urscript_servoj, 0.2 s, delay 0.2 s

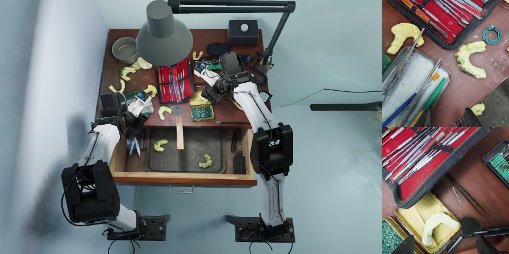R joints 15 134 114 -43 -20 -35, 528 -29 71, 33 44 -84, 81 -58 1, 66. L joints 9 102 62 -21 24 41, 417 230 61, 50 -32 -80, -61 -79 -6, 38. Camera 72 25 916, 33 2 -94, 1 -100 -1
servoj([0.2573, 2.3439, 1.9950, -0.7492, -0.3509, -0.6091]) # right
rq_move(78) # right
servoj([0.1624, 1.7771, 1.0802, -0.3709, 0.4120, 0.7233]) # left
rq_move(153) # left

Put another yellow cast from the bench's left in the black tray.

servoj([0.2773, 2.3632, 2.0364, -0.7398, -0.3281, -0.6341]) # right
rq_move(77) # right
servoj([0.1715, 1.9738, 1.3872, -0.5135, 0.2158, 0.5165]) # left
rq_move(151) # left
